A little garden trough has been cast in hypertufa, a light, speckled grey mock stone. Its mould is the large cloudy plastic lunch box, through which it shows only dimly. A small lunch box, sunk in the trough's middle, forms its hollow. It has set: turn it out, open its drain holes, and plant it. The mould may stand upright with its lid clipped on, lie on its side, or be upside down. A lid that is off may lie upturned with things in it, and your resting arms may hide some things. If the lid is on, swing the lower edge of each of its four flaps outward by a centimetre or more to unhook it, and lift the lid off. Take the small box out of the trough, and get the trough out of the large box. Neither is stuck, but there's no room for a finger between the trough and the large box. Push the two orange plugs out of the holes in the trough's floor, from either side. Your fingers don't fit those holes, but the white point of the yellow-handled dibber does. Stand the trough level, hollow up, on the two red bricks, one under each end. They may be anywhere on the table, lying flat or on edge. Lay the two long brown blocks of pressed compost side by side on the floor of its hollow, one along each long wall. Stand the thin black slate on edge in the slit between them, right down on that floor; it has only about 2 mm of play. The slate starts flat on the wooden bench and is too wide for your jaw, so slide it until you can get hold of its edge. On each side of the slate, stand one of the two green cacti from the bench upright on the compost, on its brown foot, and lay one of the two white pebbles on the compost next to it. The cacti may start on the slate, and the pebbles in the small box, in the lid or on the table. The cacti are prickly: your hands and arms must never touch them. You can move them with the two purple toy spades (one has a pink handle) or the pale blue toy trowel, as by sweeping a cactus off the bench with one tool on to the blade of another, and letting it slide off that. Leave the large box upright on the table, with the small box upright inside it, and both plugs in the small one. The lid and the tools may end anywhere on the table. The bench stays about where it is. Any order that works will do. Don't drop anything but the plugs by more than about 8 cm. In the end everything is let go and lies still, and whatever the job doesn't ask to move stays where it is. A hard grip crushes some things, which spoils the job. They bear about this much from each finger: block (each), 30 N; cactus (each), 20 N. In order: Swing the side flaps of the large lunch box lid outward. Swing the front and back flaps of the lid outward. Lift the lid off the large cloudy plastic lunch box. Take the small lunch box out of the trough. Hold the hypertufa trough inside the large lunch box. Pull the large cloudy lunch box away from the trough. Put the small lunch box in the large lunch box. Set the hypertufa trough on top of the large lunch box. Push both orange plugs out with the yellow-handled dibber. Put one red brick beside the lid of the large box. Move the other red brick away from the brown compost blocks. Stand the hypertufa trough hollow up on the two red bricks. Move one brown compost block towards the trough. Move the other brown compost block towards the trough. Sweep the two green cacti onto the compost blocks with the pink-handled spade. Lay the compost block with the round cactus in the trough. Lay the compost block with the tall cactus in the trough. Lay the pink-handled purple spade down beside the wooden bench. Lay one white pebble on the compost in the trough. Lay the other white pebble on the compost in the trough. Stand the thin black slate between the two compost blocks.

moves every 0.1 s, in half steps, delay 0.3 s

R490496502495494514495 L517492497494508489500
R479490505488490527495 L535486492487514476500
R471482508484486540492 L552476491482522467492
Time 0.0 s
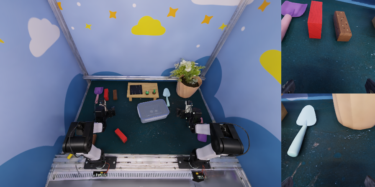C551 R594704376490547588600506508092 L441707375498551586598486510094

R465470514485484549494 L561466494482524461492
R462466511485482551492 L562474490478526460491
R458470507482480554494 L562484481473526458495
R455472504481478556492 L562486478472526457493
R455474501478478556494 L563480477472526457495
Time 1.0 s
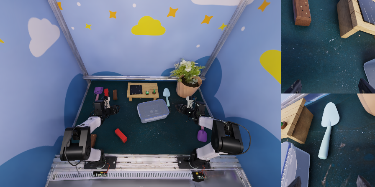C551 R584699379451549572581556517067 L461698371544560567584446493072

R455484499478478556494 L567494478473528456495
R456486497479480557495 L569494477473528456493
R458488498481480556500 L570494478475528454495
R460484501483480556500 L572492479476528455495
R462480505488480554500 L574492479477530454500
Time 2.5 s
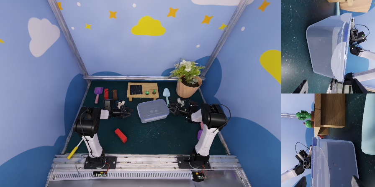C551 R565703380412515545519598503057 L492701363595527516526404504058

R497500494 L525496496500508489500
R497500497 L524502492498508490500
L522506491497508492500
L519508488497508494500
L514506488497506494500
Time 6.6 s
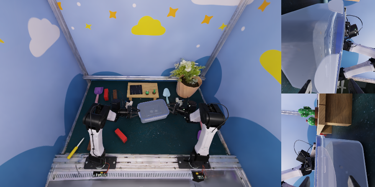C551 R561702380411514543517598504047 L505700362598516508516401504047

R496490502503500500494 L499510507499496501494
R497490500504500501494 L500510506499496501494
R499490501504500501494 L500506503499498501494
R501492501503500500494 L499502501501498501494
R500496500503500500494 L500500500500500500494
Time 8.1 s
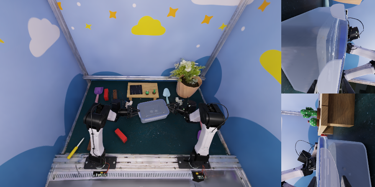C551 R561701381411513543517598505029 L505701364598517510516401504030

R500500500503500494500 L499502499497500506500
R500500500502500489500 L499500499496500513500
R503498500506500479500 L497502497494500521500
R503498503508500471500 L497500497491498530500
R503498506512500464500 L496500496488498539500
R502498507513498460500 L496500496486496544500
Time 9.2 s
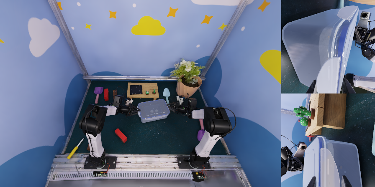C551 R563700380419535546544589509030 L505701365590542507542410509032

R492496503513492457500 L490498485483496550500
R490496502512492464500 L491498486486496541500
R489496500508492471500 L491498486487496534500
R487498499505494483500 L493500487489496523500
R486498498503494491500 L495500487492496514500
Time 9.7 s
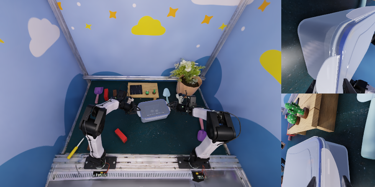C551 R565699381433554551569571516030 L504700365574568504566427515033

R486500498500494497500 L497500489492498509500
R486500498499494501500 L498500490492498506500
R486500498499494501500 L498500490493498504500
R486500498499494501500 L500502492493498504500
R486500498499494501500 L501502490494498503500
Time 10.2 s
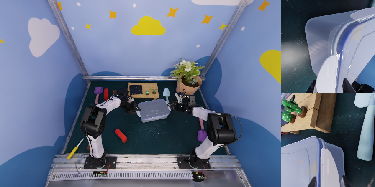C551 R565699381436557552573566518029 L504700365569572503571431516032

R487500496497494503500 L500502492
R489500498499496504500 L501502493
R489500498499496504500 L501502493
R489502498499496504500 L503500494
R489500498499496504522 L503500494
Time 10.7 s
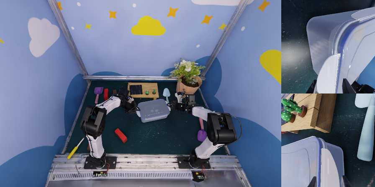C551 R565699381436558551574565518028 L504700364568573503572432517031

R490500496499496504522 L503502494
R494502497499498504513 L501502496
R509504503 L500502497
R509504503 L501502496
R509502503
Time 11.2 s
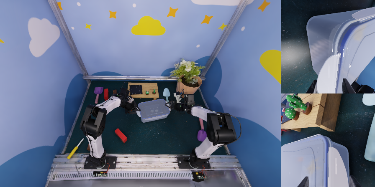C551 R562698381434557549572566521050 L504700364568573503572433518031

R510502501500504500506
R509502503500504500506
R510504501
R510506501
R509506503
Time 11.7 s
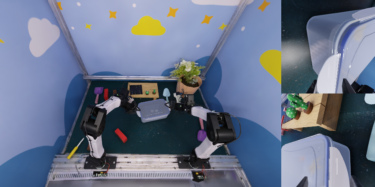C551 R561698380432555548570568521055 L504700364568573503572433518031

R509506503
R522482488497502497500
R536460476
R539452470496502499500 L498502496
R523428464493496507500 L493502496
R506418456486492515500 L489502495
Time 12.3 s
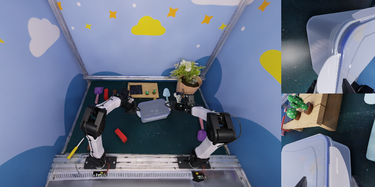C551 R564698380433556548571568518055 L504700364568573503572433519031

R499414452479490519500 L484502493
R492420435477490522500 L477502492
R489430418474490522500 L470502491
R486440404471490525500 L466502493
R486460399471490525500 L461502488
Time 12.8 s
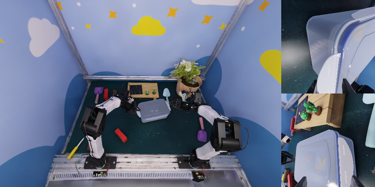C551 R567684374428553544565575515055 L504700364568573503571432518030

R487480394471490525500 L456504489497498503507
R484500389470490526500 L453502489
R484528392467490527500 L454498487503492503500
R484542400470490526500 L453500483502488504507
R486548410473490526500 L460494484506484503500
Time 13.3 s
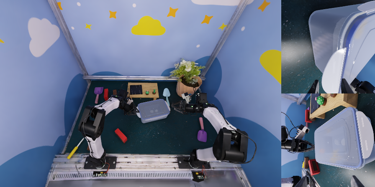C551 R566678358419548534552585505055 L502700360570572501571431518027

R489530435484492520500 L476482508511488500500
R490534449486492520500 L481474515517486497507
R492548456485492522500 L485472516518484495500
R491570454478492523500 L483476506517482497500
R493552463482494519500 L488474516517484497507
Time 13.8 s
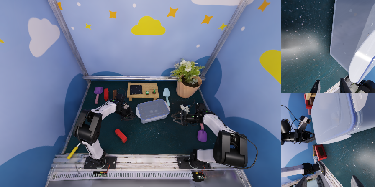C551 R564687344412541524541591493055 L496703352566575499572436526023

R494520478496496513500 L495472511517482494500
R495494490504498507500 L499474501514478494500
R498490493503498506500 L509476487510476493507
R497490492 L521472487511474491500
R498490490 L529472492511472491500
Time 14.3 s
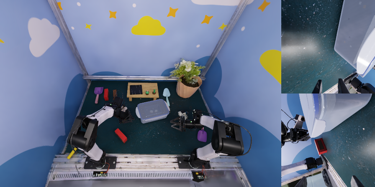C551 R563697339408535518533593484055 L493704345565576505570437534019

R498492490 L532472495510468490507
R497492492 L537470499510466490500
R498494493 L541470500509464487500
R498496496 L544468503509462487500
R499496499 L547468506509462487500
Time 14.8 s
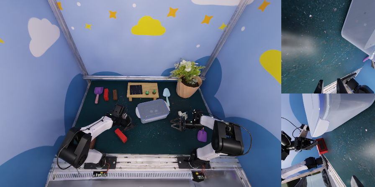C551 R563697338407534518531594486055 L499704332564576511564439546014

L548466510511460486500
L551464513509460484500
L551464515511460483500
L552462518511460483500
L549462521511460483500
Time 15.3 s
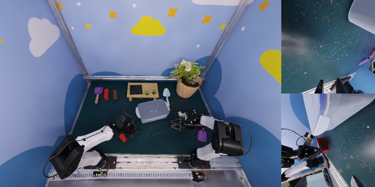C551 R563696338407533517531594485055 L506705323563576518557440556014

L546460524512464481500
L536460531511468483500
L532464533511472483500
L531468532511476486500
L533470529511480486500
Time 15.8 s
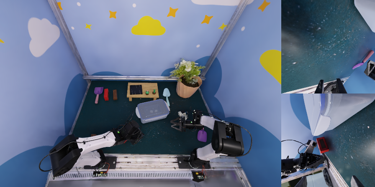C551 R563696338407533517531594485055 L514704319561574527547439564014

L532468527511484486500
L533464529509484484500
L535462527509484484500
L536462526509486484500
L536460529512488484500
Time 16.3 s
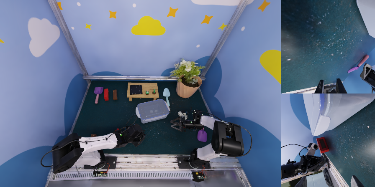C551 R563696338407533517531594484055 L516705318559574532541439568014

L532456533512490484500
L531454534512492484500
L528452535512492484500
L529452533512494484500
L531452532512496484500
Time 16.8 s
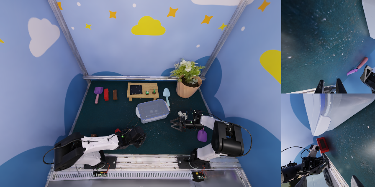C551 R563696338407533517531594484055 L517706317557575534538439570014

L526458527511496486500
L516474518507498490500
L505492510
L500500506
L499502504
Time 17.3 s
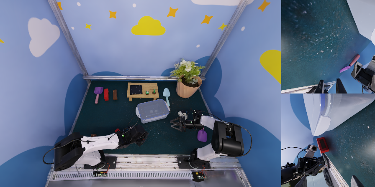C551 R563696338407533517531594484055 L521700320562569538532434567014

L497504503
L497502500
hold
hold
hold
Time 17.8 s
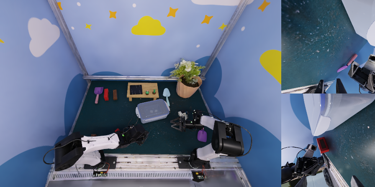C551 R563696338407533517531594484055 L521700321562568539532433567014

R497518524504510496495 L499482504504508504508
R490538548507522490495 L498464511510516507500
R490542548507524490494 L499460513510518507500
R489550564505530486494 L498456517516526509500
R491552585509538484494 L493464516519534512500
R495544572508534486494 L492476512516530512500
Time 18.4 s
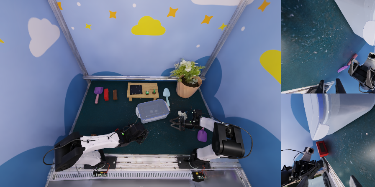C551 R561700341409535524532593484049 L521695324563567539536430562013

R489542567507528490494 L492474514517536514508
R487534567508524491494 L495472517522542515500
R487528549507516493494 L494466530526546516500
R497518530505514494494 L494470533527550518500
R505506521507512496494 L492482531528552520508
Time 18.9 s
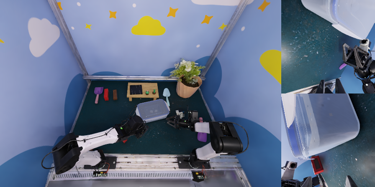C551 R557707351415539535535592482039 L520690329564567537549427548011

R506508514505508494494 L491488530526554522500
R504512507503506494494 L492490529526554522500
R504512504503504494494 L494488530526554519500
R503512500501504496494 L492490531526554519508
R503512497499502499494 L491492533526554519500
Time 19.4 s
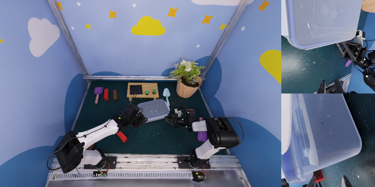C551 R557708355417539540535592483028 L518683342566567533566427516010

R501510496499502499494 L493494534526554519500
R500504500499500499494 L491494533527554518500
R500500500500500500494 L491496533527554518507
R499498499500500500494 L491498533526554516500
R499498499500500500494 L491500533525554518500
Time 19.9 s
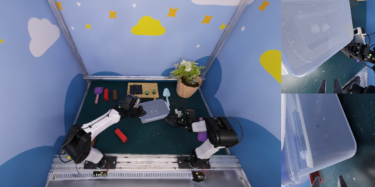C551 R557709355418541541537591482017 L515681353567569527574435484008

R500498500500500500495 L491502533525554518500
R500498500500500500495 L490506531525554518500
L490508531525554518500
L488512533523552516508
L488514533523552516500
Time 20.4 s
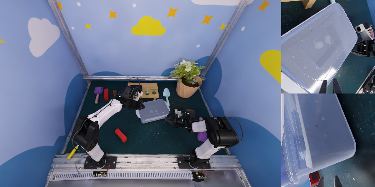C551 R557709355418541541537591482006 L513680364566572522572448455006

L487516532523552516500
L488518530523552516500
L488522530523552516500
L488524530522552515500
L490530529522552515500
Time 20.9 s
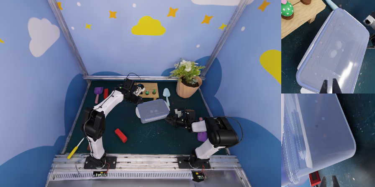C551 R557709355418541541537591482004 L510681376563575518561467428005

L488534527520550516500
L489542523520550516500
L489546520520550516500
L489554517522548518500
L489560514522548518500
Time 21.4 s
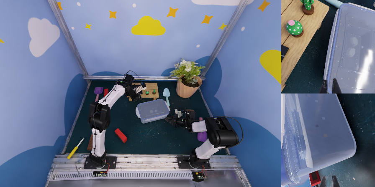C551 R557709355418541541537591482004 L508685386560579515539488409005

L490564507522548518500
L494564503523548516500
L507560501517536514500
L516554501512524508500
L523550496504516507500
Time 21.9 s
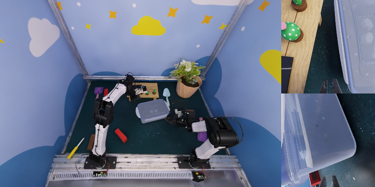C551 R557709355418541541537591482004 L506695391555582512512506401005

L524548492499510504500
L528544485494506503500
L529538484493506502500
L528536482492504500500
L526538484492502500500
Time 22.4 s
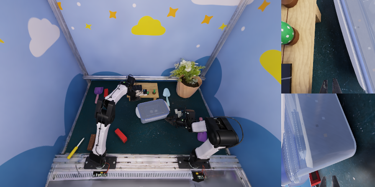C551 R557709355418541541537591482004 L507700394553583515502516401005

L525536485490502502500
L524536484490502502500
L521532481489500500500
L518522484492500500500
L514516485492500500500
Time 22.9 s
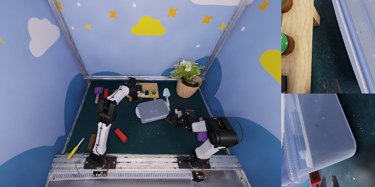C551 R557709355418541541537591482004 L510704394553584514501516401005

L514516483492500500500
L514516483492500500500
L514516483492500500500
L511516483492500500500
L507514487492500500500
